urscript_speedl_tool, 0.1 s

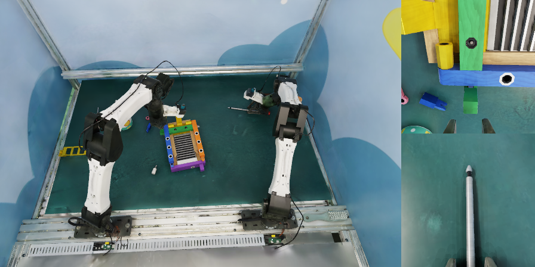R 243 933 733, -68 72 14, 19 0 98, 23. L -168 835 574, 2 100 3, 22 3 -97, 21. Camera 946, 0 84 54, 100 0 0

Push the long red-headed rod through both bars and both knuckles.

speedl(in_tool([0.001, 0.004, -0.002, 0.00, 0.00, 0.00]), a=5) # right
rq_move(188) # right
speedl(in_tool([0.000, 0.000, 0.000, 0.00, 0.00, 0.00]), a=5) # left
rq_move(197) # left
